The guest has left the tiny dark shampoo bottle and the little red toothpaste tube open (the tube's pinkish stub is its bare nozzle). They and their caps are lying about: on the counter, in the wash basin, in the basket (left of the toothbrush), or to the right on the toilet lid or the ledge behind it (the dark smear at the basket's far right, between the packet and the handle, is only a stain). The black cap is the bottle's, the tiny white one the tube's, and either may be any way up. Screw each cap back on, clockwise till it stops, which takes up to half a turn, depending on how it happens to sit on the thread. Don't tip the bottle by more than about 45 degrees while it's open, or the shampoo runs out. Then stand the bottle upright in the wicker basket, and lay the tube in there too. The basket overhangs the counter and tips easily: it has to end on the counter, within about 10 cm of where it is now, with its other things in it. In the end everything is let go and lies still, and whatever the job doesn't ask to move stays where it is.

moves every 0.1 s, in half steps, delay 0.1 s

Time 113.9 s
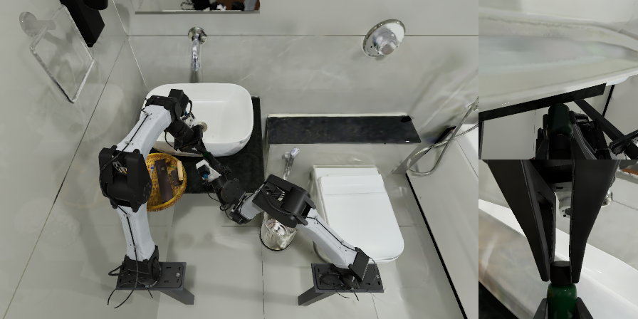C556 R469694387458478588585457530022 L467691386542591502590458491017

L503502501569646499500
L503502501569646499500
L503502501569646499500
L503502501569648499500
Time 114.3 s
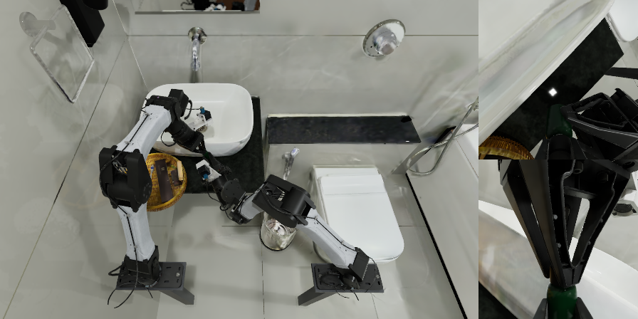C556 R469694387458478588585457530022 L467691386543590503561473426017

L503502501569648499500
L503502501569650499500
L503502501571650499500
L504502500550612498509
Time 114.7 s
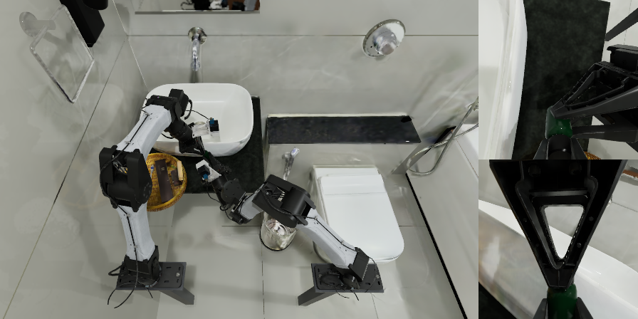C556 R469694387458478588585457529022 L466691386543590502499503400018

L504500498532572497500
L504500498516540497500
L505500497507522496500
L504500496503514496500
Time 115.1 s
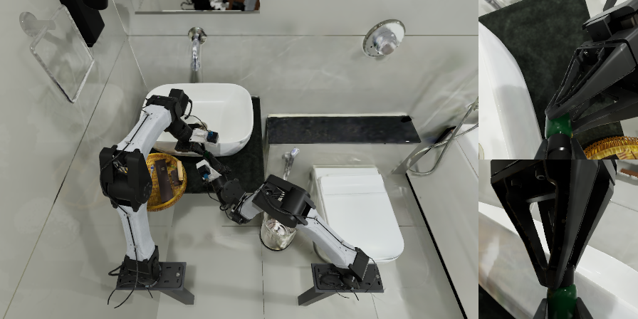C556 R469694387459477588586458529022 L466691386543590502471516406018

L504500496500510496500
L504500496498506496500
L504500496496504496500
L504500496496502496490
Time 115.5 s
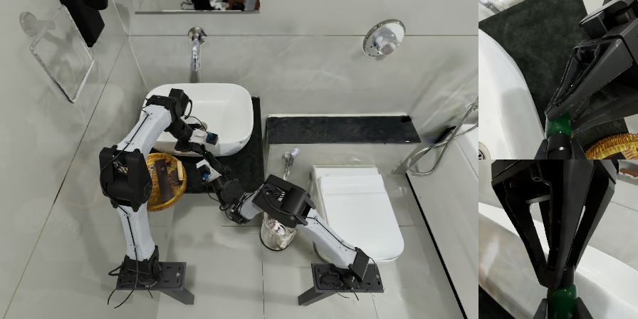C556 R469694387459477588586458529022 L466691387543590503469518407018

L504500496496502496490
L504500494496500496489
L504500494496500496493
L504500494496500496493
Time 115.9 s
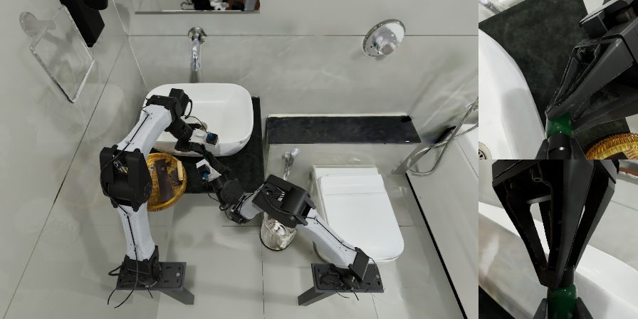C556 R469694387459478589586458529022 L466692387543590503468518407017

L504500494498508496493
L504500494503514496490
L504500494504520496490
L504500494507524496490
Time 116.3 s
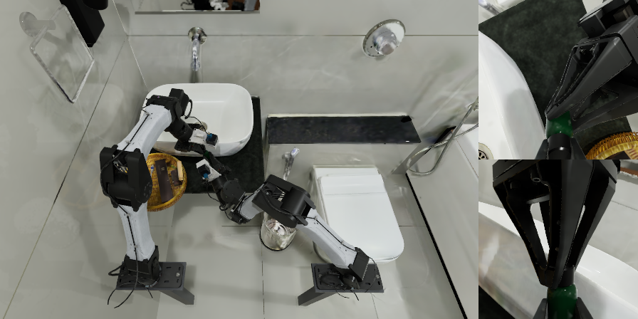C556 R469694387459478589586458529022 L466692387543590503465520409017

L504500494507526496490
L500500500500500500490
L500500500500500500490
hold
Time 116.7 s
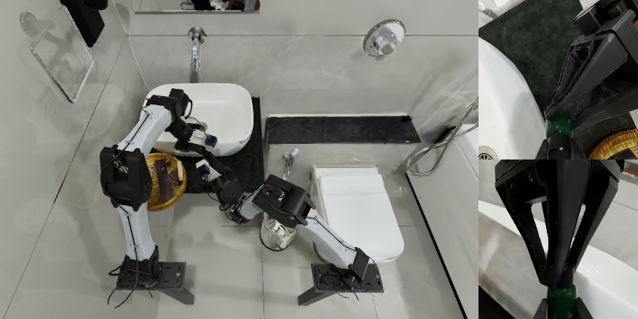C556 R469694387460478589586458528022 L466692387543590502462521410017

hold
R496502497499498498514
R497500499500498500514
R499502498499498498510
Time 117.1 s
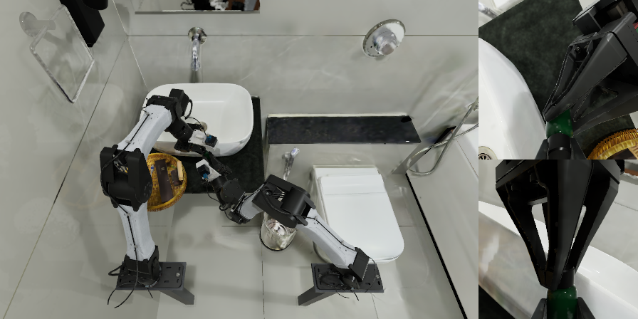C556 R468692387458476588586458530034 L467693385543590499461518410017

R509512500 L498492514506498499490
R512514501496504497500 L497490517508498498490
R512516501496504497500 L497490517508498498490
R513516498496504497500 L497490517508498498490
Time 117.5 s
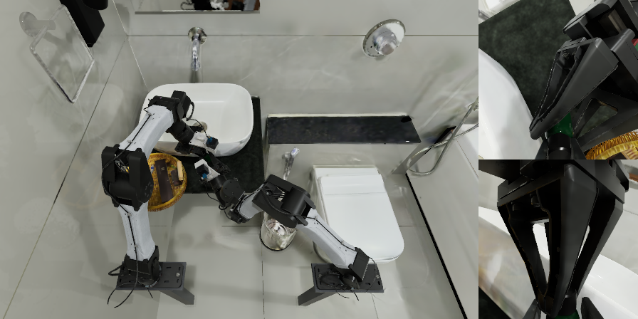C556 R467692386457476587585458531034 L467693385543590498461517410017

R513514494496504497500 L499490516508498498490
R516510483 L502490513508500498490
R518504473 L500490509506500499490
R524498463496504500500 L489486505504498500490
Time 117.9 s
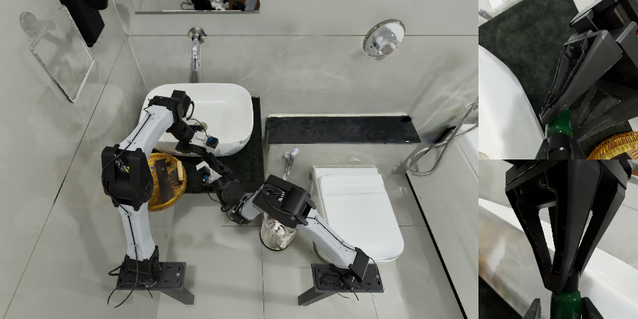C556 R470695385457479588584456531034 L467693386543590500461519410017

R524492455496504500500 L477482503502496504490
R530484456494504501500 L450472498502492508490
R534480465494504501500 L424462495499488512490
R533484477494506501500 L420464488498488514490
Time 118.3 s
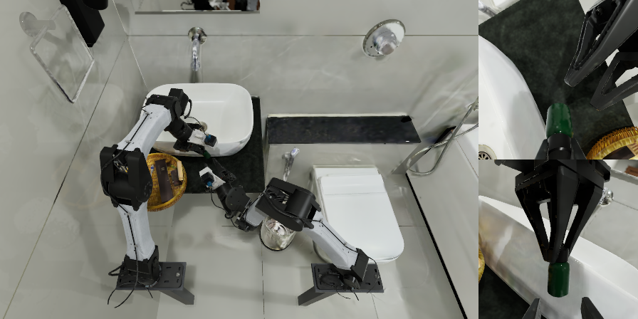C556 R474692377456482588584456533034 L461691388541591503464519408017

R536484482494506501500 L413466483497488517490
R538486486493504499500 L412472479496490520490
R541488484491504495500 L404474478496490520490
R541488489491504495500 L399484481497488521490
